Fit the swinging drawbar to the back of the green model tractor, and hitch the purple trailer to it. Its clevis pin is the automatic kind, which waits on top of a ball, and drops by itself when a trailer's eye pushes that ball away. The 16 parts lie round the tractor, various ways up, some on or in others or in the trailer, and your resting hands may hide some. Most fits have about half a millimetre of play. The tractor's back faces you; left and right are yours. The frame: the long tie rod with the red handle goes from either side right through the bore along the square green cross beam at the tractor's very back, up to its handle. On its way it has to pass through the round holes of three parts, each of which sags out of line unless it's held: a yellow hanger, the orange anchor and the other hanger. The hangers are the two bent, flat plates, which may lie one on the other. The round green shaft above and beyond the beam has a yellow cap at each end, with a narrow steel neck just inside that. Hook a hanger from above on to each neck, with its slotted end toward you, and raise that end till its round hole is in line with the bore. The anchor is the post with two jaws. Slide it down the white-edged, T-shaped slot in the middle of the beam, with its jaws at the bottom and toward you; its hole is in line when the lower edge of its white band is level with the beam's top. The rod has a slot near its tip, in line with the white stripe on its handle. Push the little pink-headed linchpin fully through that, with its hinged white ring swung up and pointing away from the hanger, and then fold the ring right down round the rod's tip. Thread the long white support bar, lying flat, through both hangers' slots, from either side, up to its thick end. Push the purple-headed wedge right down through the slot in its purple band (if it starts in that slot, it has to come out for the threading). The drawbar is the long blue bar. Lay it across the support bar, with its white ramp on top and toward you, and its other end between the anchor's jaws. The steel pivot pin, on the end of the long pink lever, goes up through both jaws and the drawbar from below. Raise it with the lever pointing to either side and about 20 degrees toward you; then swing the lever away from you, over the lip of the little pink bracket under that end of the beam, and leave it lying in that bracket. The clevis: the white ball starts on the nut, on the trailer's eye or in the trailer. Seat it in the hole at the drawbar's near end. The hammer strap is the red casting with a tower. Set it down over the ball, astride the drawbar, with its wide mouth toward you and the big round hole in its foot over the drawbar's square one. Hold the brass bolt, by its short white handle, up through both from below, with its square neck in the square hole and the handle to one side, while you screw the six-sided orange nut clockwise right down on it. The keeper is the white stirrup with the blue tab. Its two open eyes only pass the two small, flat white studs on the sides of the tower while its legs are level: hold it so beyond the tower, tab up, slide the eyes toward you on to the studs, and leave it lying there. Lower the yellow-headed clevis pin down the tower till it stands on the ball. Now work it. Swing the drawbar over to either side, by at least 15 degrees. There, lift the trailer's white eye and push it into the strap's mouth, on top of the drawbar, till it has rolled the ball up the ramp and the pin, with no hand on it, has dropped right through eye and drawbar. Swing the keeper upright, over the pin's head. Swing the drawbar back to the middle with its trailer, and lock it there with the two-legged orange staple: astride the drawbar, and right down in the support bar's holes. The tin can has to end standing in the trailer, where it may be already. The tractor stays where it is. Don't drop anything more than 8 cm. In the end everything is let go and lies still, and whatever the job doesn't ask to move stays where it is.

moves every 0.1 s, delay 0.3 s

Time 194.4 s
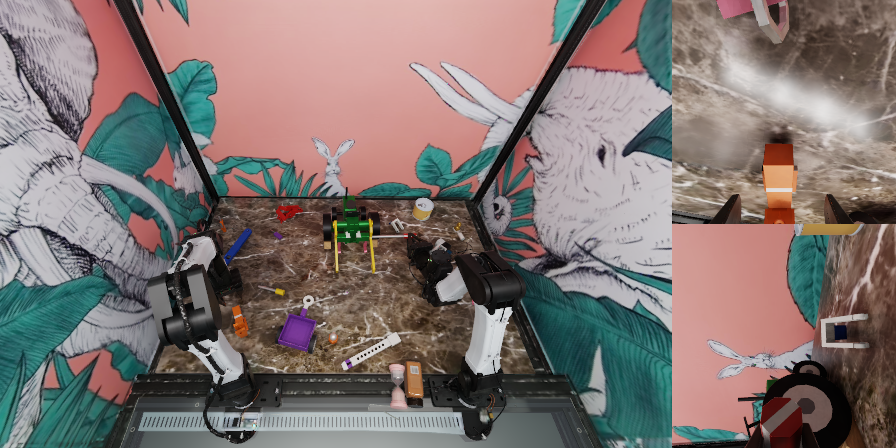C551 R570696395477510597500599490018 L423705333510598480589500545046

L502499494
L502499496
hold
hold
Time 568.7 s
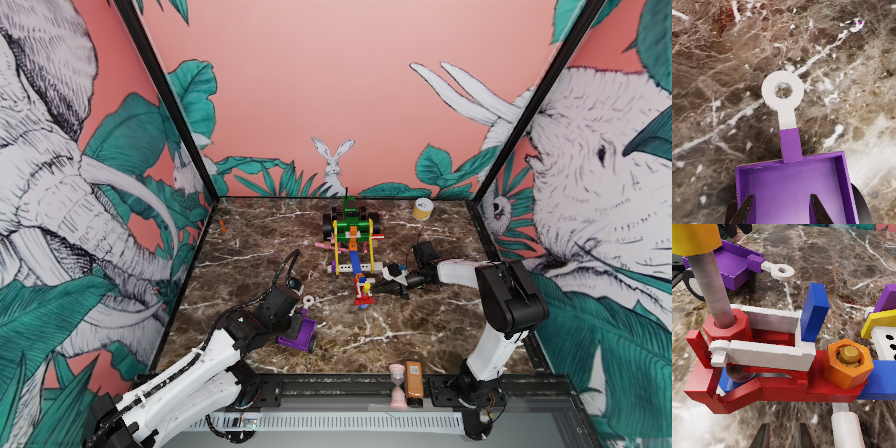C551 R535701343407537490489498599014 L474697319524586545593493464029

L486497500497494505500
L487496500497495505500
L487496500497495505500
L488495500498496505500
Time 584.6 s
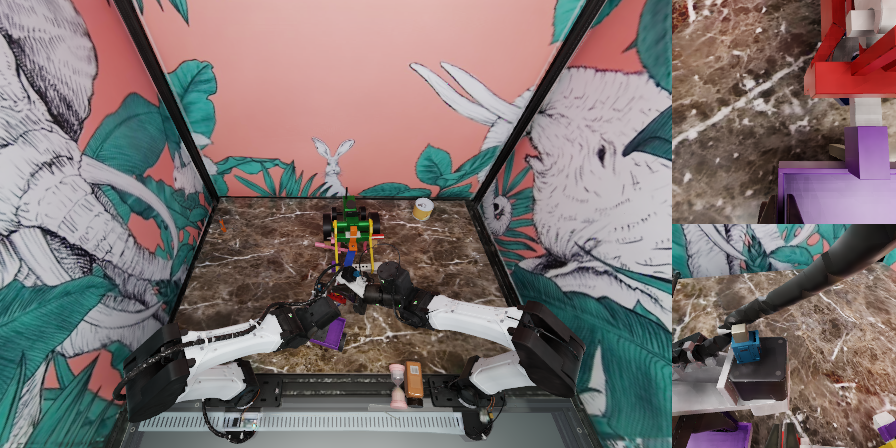C551 R501678331411536528528496596001 L490706321514586549596501471003

R502506496
R502506495
R501505496
R500502497
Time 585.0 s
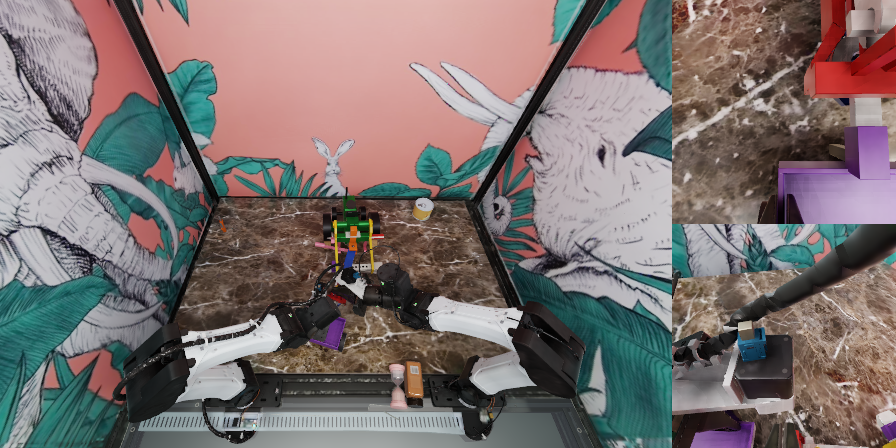C551 R501679331411536528529496596001 L490706321514586549596501471003

hold
hold
hold
hold
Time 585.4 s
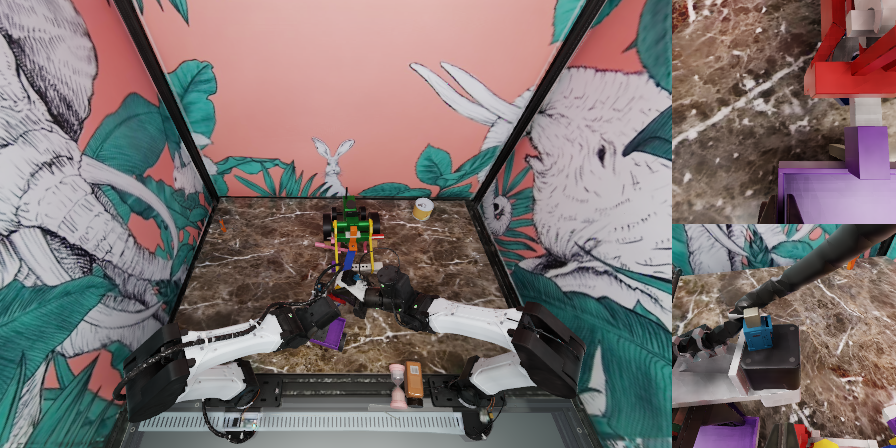C551 R501680330411536528529498596001 L490706321514586549596501471003

hold
R504500510
R509499521
R511499530
R511499535
R507502533501497499500
R507505532500496498500
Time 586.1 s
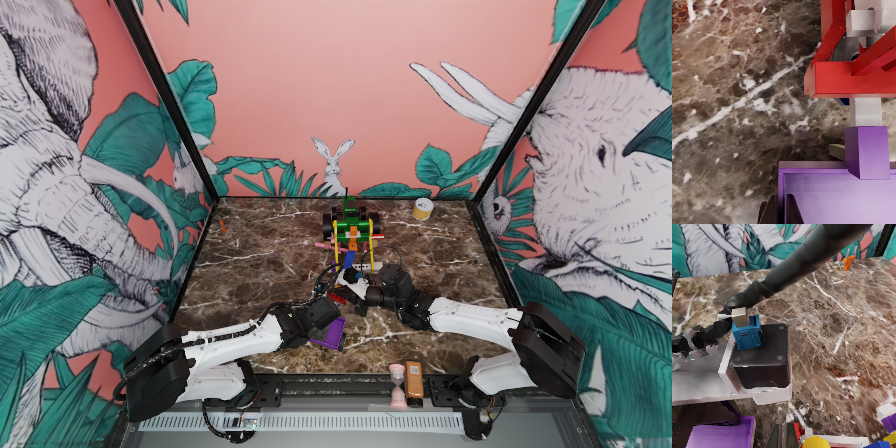C551 R503680332411536529531498595001 L490706321514586549596501471003

R507510530500496498500
R506511528500496498500
R503510519500496499500
R500512513500496499500
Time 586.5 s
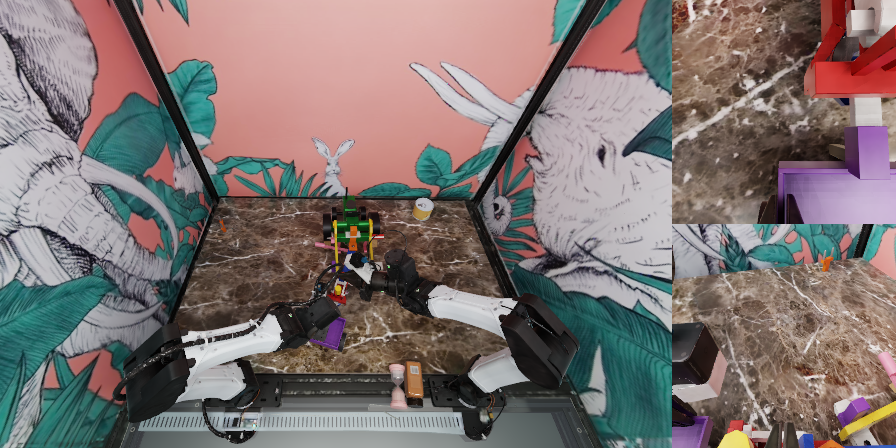C551 R507680344412535532533498594001 L490706321514586549596501471003

R499512510501496500500
R499512511501496500500
R499508510502497500500
R499506507502497501500
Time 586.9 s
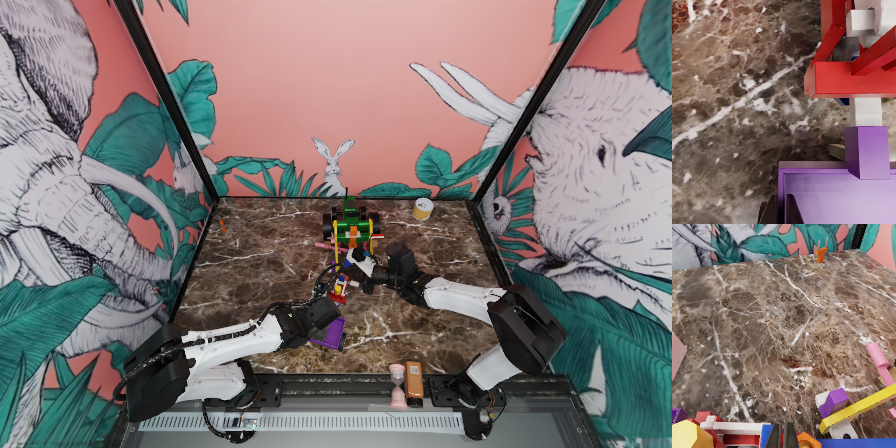C551 R509684349412537530532499595001 L490706321514586549596501471003

R498505505502497501500
R498509504
R499513503
R500515502
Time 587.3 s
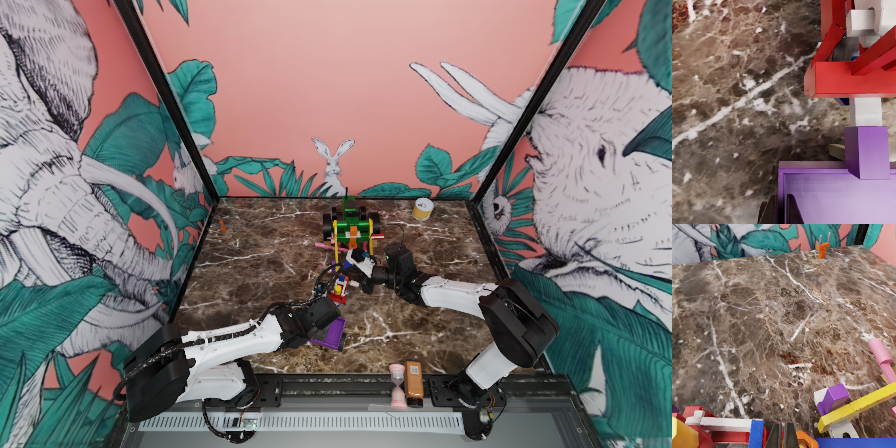C551 R508686350412537529531499595001 L490706321514586549596501471003

R500514501
R501513501
R501511501
R501510501
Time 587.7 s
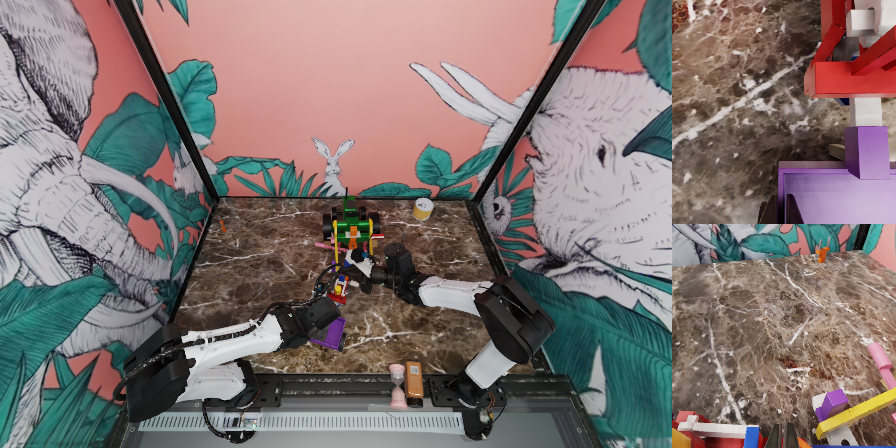C551 R508687351411535529530498595001 L490706321514586549596501471003

R501511500
R501511500
R502509500
R502505501
